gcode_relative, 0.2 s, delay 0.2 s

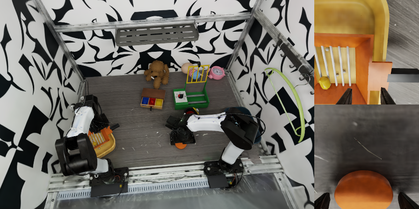R 155 -99 19, -1 0 -100, 1 -100 0, 85. L 238 341 110, 7 1 -100, 50 -86 3, 34. Camera -181 50 940, 56 -3 -83, -8 -100 -2

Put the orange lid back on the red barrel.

T1 G91 G1 X0.0 Y0.0 Z0.0 A0.0 B0.0 C0.0 S85.6
T2 G91 G1 X-9.7 Y9.7 Z1.5 A-0.1 B0.6 C2.6 S32.8
